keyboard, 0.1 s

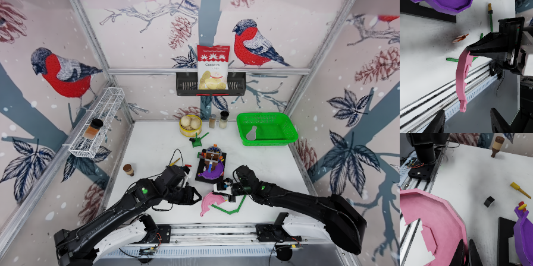R 78 779 283, -87 49 5, -4 -17 99, 6. L -19 700 230, 65 75 10, 75 -63 -20, 50. Camera 901, 0 76 65, 100 -1 0

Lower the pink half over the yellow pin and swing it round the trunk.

R> r1 x6
